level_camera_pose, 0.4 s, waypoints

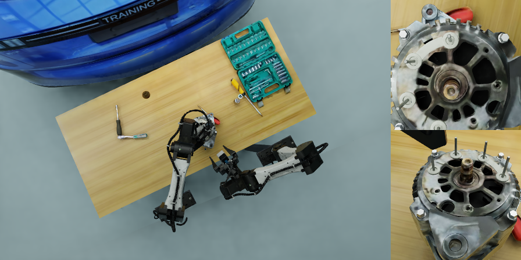R 114 1191 -62, -56 46 69, 78 0 63, 78. L 18 1165 27, 32 91 24, 62 -1 -78, 39. Camera 1376, 1 100 4, 100 -1 0
R528798235444546569578500563078 L505791257532591524562499422039

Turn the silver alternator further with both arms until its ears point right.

R524806239452546575584498555079 L508801261533591525562499422038
